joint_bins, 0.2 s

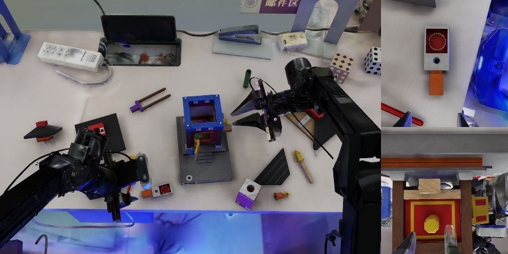R joints 7 134 108 -60 -63 93, 442 -109 102, -6 89 -45, -100 -7 0, 24. L joints -17 88 52 -37 24 57, 274 145 55, 10 -46 -88, -97 -22 0, 40. Camera 0 -2 862, 48 1 -88, -1 -100 -1

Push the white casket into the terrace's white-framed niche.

128 128 128 128 128 128 67 128 130 123 136 130 126 119
